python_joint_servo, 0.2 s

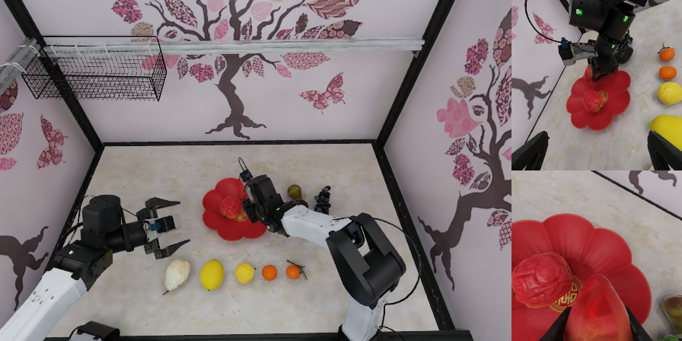R joints 34 102 61 -1 11 -4, 410 -62 97, 70 25 -67, 48 -86 18, 48. L joints -15 53 41 -18 38 52, 254 126 231, 49 -77 -41, -83 -27 -49, 93. Camera -124 -58 889, 64 -1 -77, -2 -100 0
right.servo_j([0.598, 1.783, 1.064, -0.024, 0.193, -0.075])
right.gripper.move(0.048)
left.servo_j([-0.268, 0.930, 0.719, -0.323, 0.664, 0.906])
left.gripper.move(0.093)

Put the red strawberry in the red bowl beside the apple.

right.servo_j([0.608, 1.784, 1.039, 0.000, 0.212, -0.086])
right.gripper.move(0.024)
